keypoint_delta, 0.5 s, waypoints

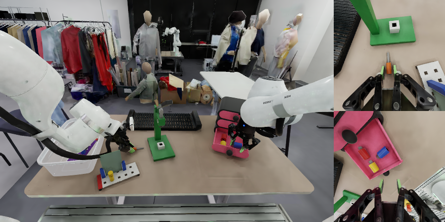R 343 493 528, -4 100 8, 59 9 -80, 44. L -172 571 584, 53 83 16, 30 -2 -95, 32. Camera 589, 1 50 86, 100 -2 0

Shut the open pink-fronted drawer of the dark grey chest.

R477511499507503491531496529 L500500500499500505501500496
